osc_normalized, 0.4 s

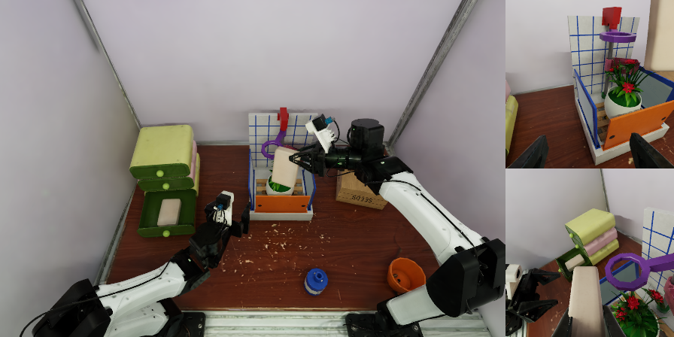R 367 -51 344, 32 90 -29, 86 -41 -32, 22. L 293 119 217, 95 -31 -10, -31 -95 1, 77. Camera -117 54 883, 63 2 -78, 1 -100 -1

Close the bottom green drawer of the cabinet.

[0.118, -0.156, 0.071, -0.007, -0.118, -0.027, 0.52, -0.027, 0.229, -0.162, 0.049, 0.163, 0.058, -0.56]
